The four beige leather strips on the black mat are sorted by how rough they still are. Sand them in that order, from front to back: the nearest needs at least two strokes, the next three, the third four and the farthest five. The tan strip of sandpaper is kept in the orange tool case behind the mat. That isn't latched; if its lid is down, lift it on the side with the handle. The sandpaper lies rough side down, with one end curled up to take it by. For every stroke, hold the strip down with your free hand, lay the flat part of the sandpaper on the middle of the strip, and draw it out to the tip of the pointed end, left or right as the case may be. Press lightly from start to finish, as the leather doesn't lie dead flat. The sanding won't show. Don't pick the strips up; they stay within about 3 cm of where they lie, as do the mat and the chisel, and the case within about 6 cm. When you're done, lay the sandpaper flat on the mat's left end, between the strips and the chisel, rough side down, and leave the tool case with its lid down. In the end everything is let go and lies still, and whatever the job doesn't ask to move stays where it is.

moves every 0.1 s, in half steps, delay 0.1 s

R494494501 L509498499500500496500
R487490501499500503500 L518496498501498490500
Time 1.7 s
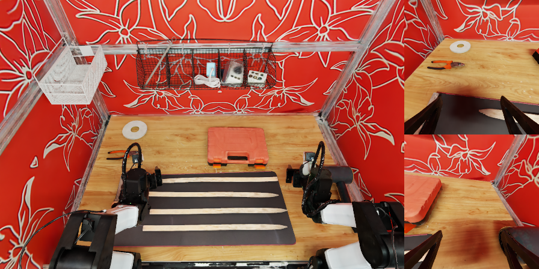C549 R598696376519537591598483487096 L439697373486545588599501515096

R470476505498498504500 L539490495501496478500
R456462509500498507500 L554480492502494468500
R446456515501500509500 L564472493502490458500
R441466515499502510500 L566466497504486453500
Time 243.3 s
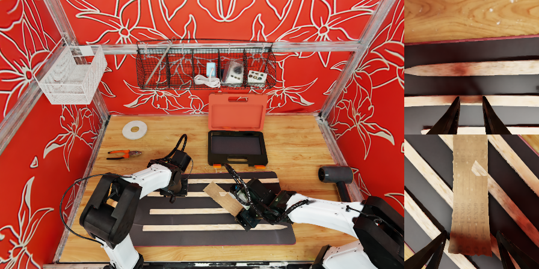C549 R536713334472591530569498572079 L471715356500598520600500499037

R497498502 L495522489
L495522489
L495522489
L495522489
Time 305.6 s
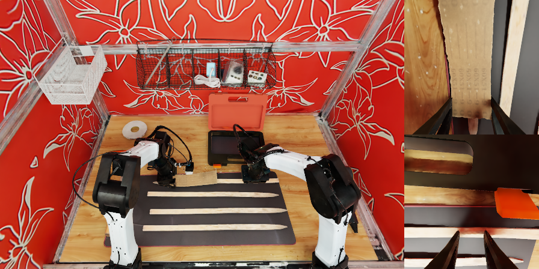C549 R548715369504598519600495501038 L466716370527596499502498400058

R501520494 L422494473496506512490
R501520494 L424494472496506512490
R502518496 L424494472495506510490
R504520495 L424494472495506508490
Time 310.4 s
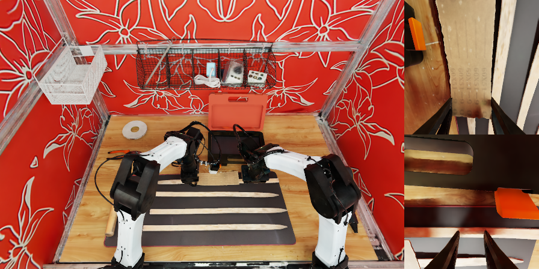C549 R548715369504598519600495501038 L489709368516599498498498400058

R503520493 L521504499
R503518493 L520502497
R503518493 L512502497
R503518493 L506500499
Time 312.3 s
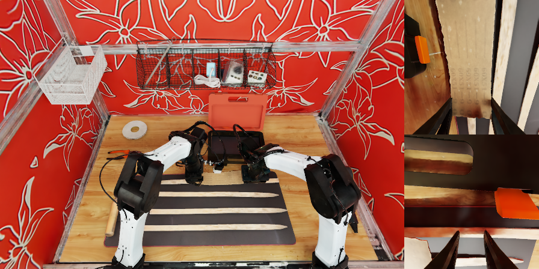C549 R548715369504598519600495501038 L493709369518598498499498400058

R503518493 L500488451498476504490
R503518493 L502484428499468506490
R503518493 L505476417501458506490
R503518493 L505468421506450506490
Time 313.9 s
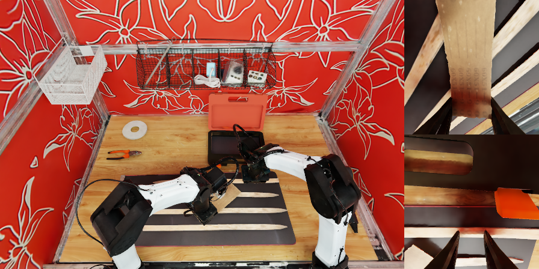C549 R548715369504598519600495501038 L498711330507600500565496425058

R503518493 L489510505511492503490
R503518493 L487508506509494504490
R503518493 L487506506509496504490
R503520493 L486508504508498505490
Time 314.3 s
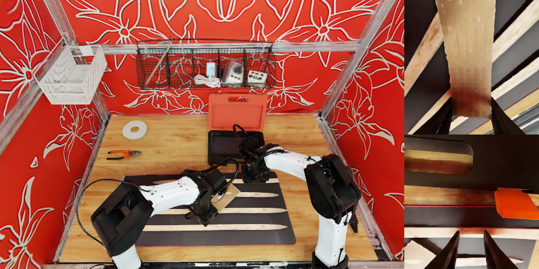C549 R548715369504598519600495501038 L498712330508600502568496427058

R503518493 L483506503508498505490
R503518493 L483506503508500505490
R503518493 L483506503508500505527
R503518493 L483504503506500506527
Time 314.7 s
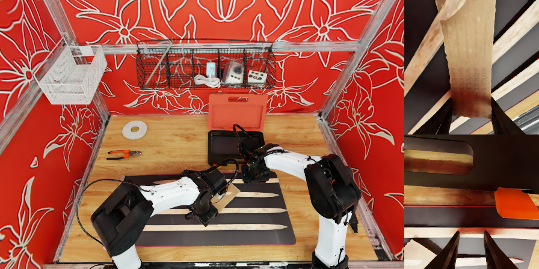C549 R548715369504598519600495501038 L498713330508600502569496427061

R503518493 L483502503506500506520
R503518493 L486502504506500506500
R503518493 L485502502506500506500
R503518493 L489498502505500504500
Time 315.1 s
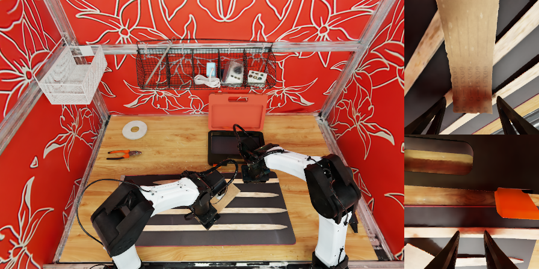C549 R548715369504598519600495501038 L497713330506600503569498428084

R503518493 L495494503
R503518493 L500492504
R503518493 L503494501
R503518493 L503496501504500495500
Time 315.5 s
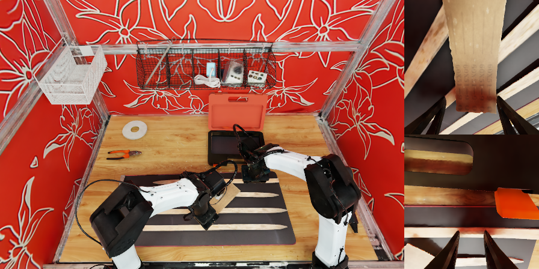C549 R548715369504598519600495501038 L496713331505600505569500428084

R501518494 L503498501505500492500
R503518493 L504496500512500485500
R503518493 L507496503518498479500
R503518493 L510496505524498474500
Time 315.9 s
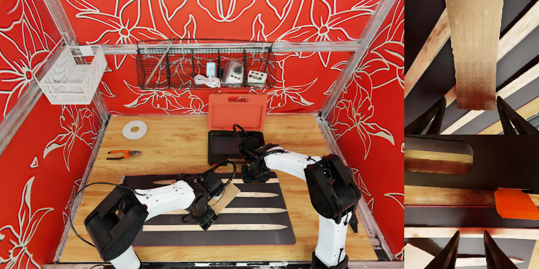C549 R548715369504598519600495501038 L496713330509599509569500428084

R503518493 L516492511528498469500
R503518493 L522492517529498468500
R503518493 L524490520529496468500
R503518493 L525490522524496471500
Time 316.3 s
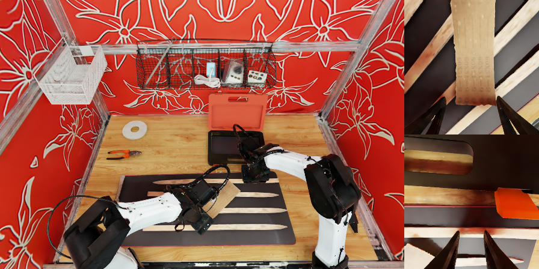C549 R548715369504598519600495501038 L495713329521596520569500428084

R503518493 L524488520520496476500
R503518493 L523488518513498483500
R503520493 L519492516509498488500
R503518493 L515494512505498492500
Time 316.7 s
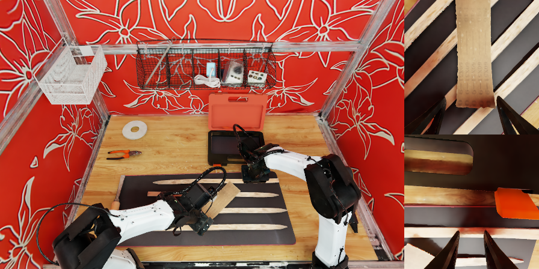C549 R548715369504598519600495501038 L496712330529591528570500428084

R503518493 L510498508504498495500
R503518493 L509498506
R503520493 L508500505
R504518495 L504502502
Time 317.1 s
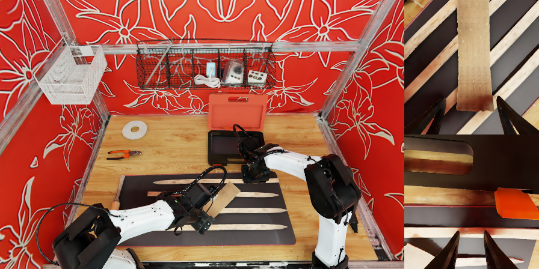C549 R548715369504598519600495501038 L497712331531590530570500429084

R503518493
R503520493 L499504498
R503518493 L499504498
R503518493 L499504498
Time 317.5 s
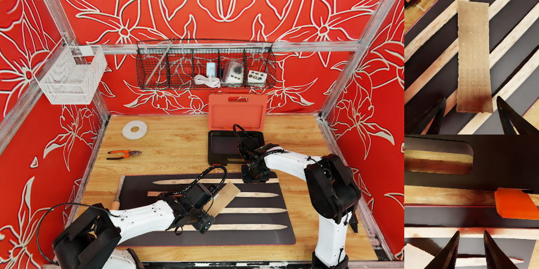C549 R548715369504598519600495501038 L498711332532590531570499429084

R503520493 L497504499
R503518493 L497504499
R503518493
R503518493
R503518493
R503518493
R503518493 L502504499500502500495
R503518493 L505506497503502501495
R503520493 L508508497504502500500
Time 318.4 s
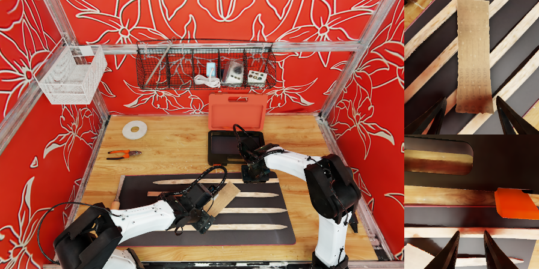C549 R548715369504598519600495501038 L498712332531590531570500429081

R503520493 L511506498507502500500
R503518493 L510502501506500499500
R503518493 L507498503
R503518493 L505498504
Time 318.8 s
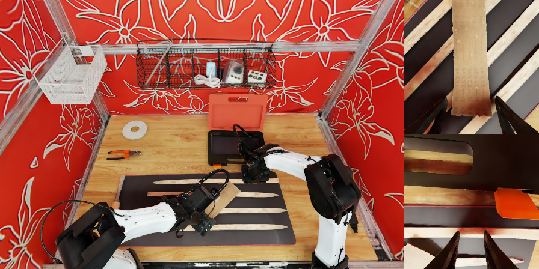C549 R548715369504598519600495501038 L499713331531590532569502428079

R503520493 L502498503
R503518493 L502498503
R503518493
R503518493
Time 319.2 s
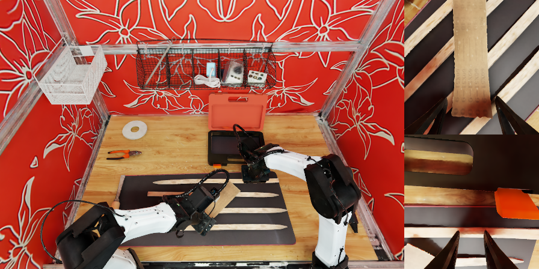C549 R548715369504598519600495501038 L499713331531589532569502428079

R503518493
R503518493
R503518493
R503518493 L500500500500500500487
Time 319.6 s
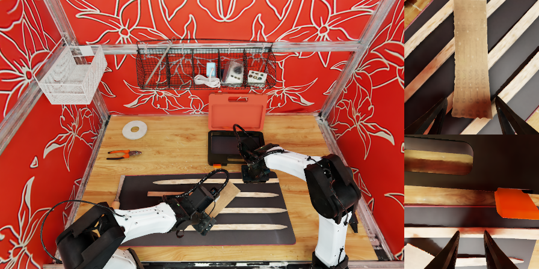C549 R548715369504598519600495501038 L499713331532589533570502428079

R503518493 L500500500500500500487
R503518493 L500500500500500500493
R503518493
R503518493
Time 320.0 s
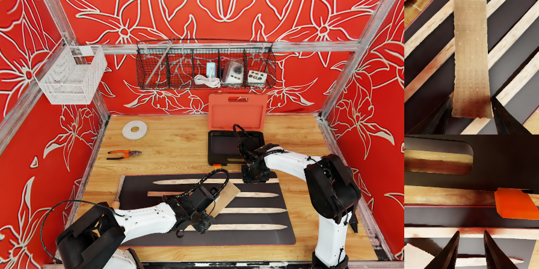C549 R548715369504598519600495501038 L499713331532589533570502428067

R503518493
R503518493 L500500500500500500476
R503518493 L500500500500500500476
R503518493 L500500500500500500484
R503518493 L502500499500500500485
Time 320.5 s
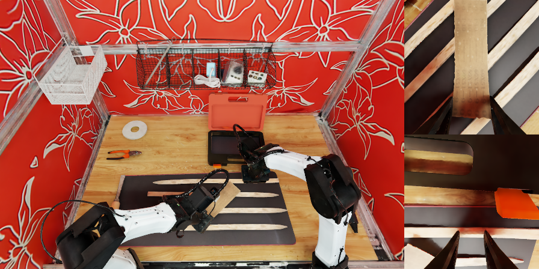C549 R548715369504598519600495501038 L499713331532589533570502428058

R503518493 L502500499500500500485
R503518493
R503520493
R503518493
R503518493
R503518493
R503520493 L500492500
R503518493 L500482500
R503520493 L498466504500502500490
R503518493 L498448508500506500490
R503518493 L497442525500516500490
R503518493 L498446542499526498490
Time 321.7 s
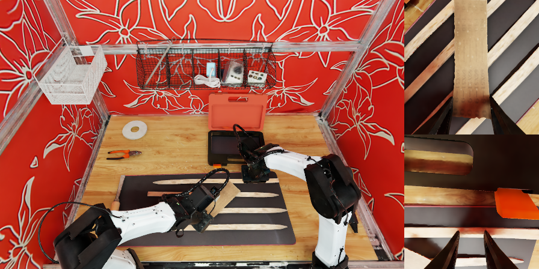C549 R548715369504598519600495501038 L499710332531589533569502428058

R503518493 L493464556497538499490
R503518493 L494480558496550500490
R503518493 L497492559496558500490
R503518493 L500494557496564500490
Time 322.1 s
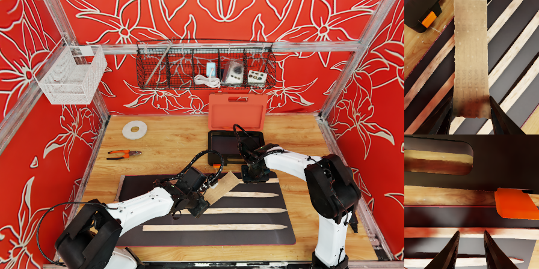C549 R548715369504598519600495501038 L496706343534589529561502421058

R503518493 L503490557498566497490
R503518493 L503488557497568495490
R503518493 L502490553497566495490
R503520493 L501494544497560495490
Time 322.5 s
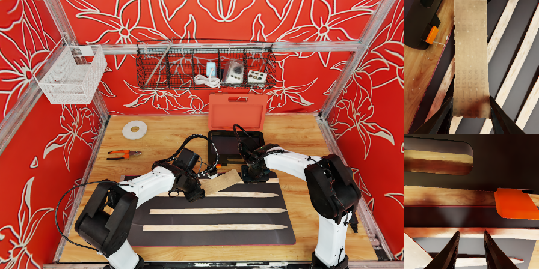C549 R548715369504598519600495501038 L494706355538590518540502408058

R503518493 L502496527496552493490
R503518493 L502496515494544494490
R503518493 L502496511494538494490
R503518493 L502494511494532494490
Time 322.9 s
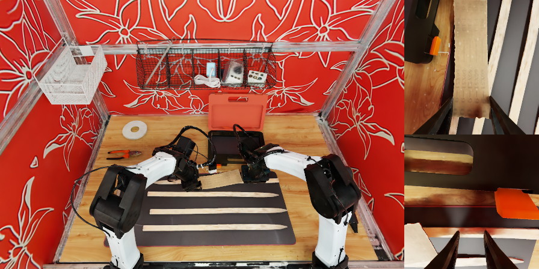C549 R548715369504598519600495501038 L493707363541591510520502402058

R503518493 L503494508493526493490
R503520493 L501494506493522493490
R503518493 L503494501493518493490
R503518493 L503492501493518493490
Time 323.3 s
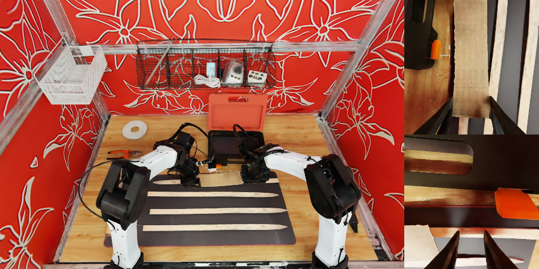C549 R548715369504598519600495501038 L493708366541591505510501400058

R503518493 L502492503493518493490
R503518493 L503492508493516493490
R503518493 L503492501493512493490
R503518493 L503492493493510493490
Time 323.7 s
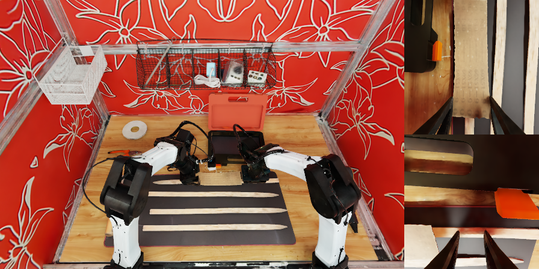C549 R548715369504598519600495501038 L492708369541591503504501400058

R503518493 L505490490493508493490
R503518493 L506490491495506492490
R503518493 L506490494495504492490
R504518495 L506490494494504490490
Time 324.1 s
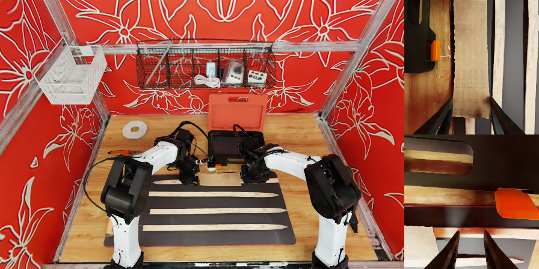C549 R548715369504598519600495501038 L492708368541591501502501400058

R503518493 L504490495495504492490
R503518493 L502494496497502495490
R503518493 L502498496
R503518493 L502502496
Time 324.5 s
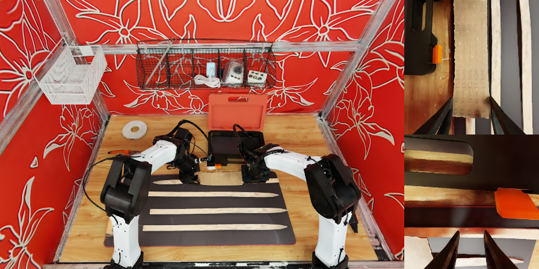C549 R548715369504598519600495501038 L493707368545590500501499400058

R503518493
R503518493
R503518493
R503518493 L500518500496500500490
R503518493 L499532498493498500490
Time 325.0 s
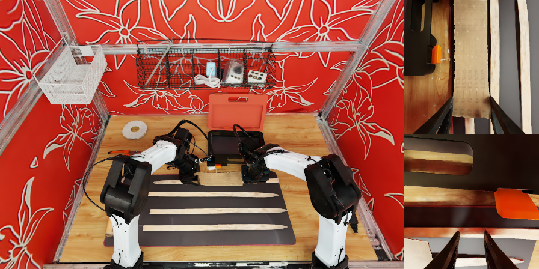C549 R548715369504598519600495501038 L493707368545589499501499400058

R503520493 L494536499493498500490
R503520493 L491526501
R503518493 L483516503
R503518493 L475516501
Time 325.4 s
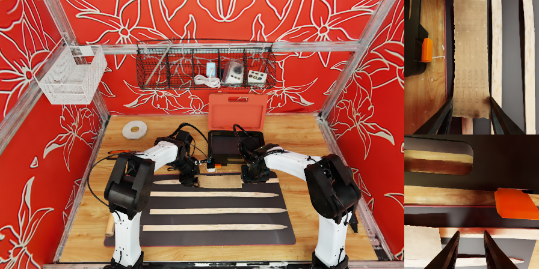C549 R548715369504598519600495501038 L492711368545589496501495400058

R503518493 L462516495
R503520493 L454512494
R503518493 L445506492
R503518493 L434504489
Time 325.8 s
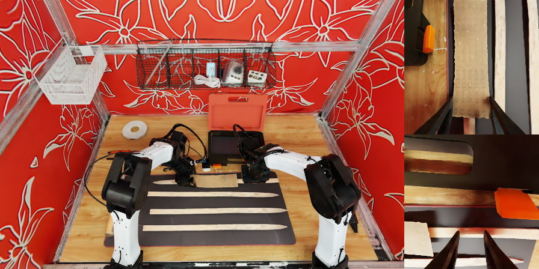C549 R548715369504598519600495501038 L488713368547588496502495400058

R503518493 L428504486501502502490
R503518493 L421502483501502502490
R503518493 L419502480
R503518493 L421500479
